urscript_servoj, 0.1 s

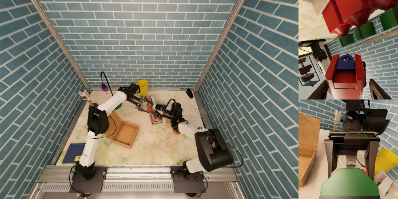R joints 15 89 39 37 -46 -30, 363 -87 193, 48 87 -15, 85 -41 34, 46. L joints -27 138 128 -62 70 -86, 381 -68 183, -33 -88 -34, 82 -44 36, 66. Camera -58 -60 801, 64 -1 -77, -1 -100 1
servoj([0.2544, 1.5568, 0.6857, 0.6420, -0.8065, -0.5218]) # right
rq_move(133) # right
servoj([-0.4717, 2.4138, 2.2273, -1.0798, 1.2136, -1.5050]) # left
rq_move(80) # left

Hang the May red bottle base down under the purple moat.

rq_move(163) # right
servoj([-0.4855, 2.4291, 2.2115, -1.0499, 1.2020, -1.5316]) # left
rq_move(79) # left
